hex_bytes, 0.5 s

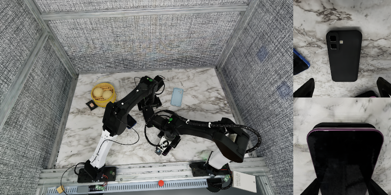R 102 885 279, 0 100 1, -78 -1 62, 71. L -6 835 468, -2 100 -1, 97 2 25, 93. Camera 921, -2 83 55, 100 3 0

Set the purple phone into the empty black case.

8027F88308128007EE5E3800800800800800800004
